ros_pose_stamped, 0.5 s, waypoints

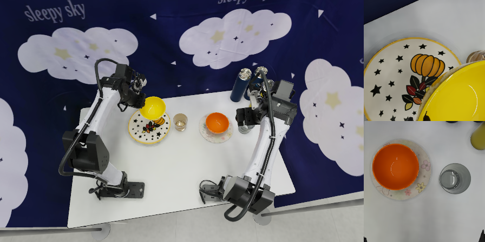R 255 -296 264, 45 8 -89, 16 -99 -1, 91. L 351 155 182, 30 -27 -92, -31 -94 17, 6. Camera -135 -46 937, 47 2 -88, 4 -100 0
right_pose: {position: {x: 0.2549, y: -0.2959, z: 0.2638}, orientation: {x: -0.968, y: -0.079, z: -0.236, w: 0.022}}
right_gripper: {position: 0.0913}
left_pose: {position: {x: 0.3512, y: 0.1553, z: 0.1819}, orientation: {x: 0.969, y: -0.137, z: 0.171, w: 0.113}}
left_gripper: {position: 0.0063}

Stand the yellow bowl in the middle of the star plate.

right_pose: {position: {x: 0.2548, y: -0.2957, z: 0.2640}, orientation: {x: -0.968, y: -0.079, z: -0.237, w: 0.022}}
right_gripper: {position: 0.0917}
left_pose: {position: {x: 0.3482, y: 0.1896, z: 0.1091}, orientation: {x: 0.966, y: -0.150, z: 0.160, w: 0.134}}
left_gripper: {position: 0.0000}
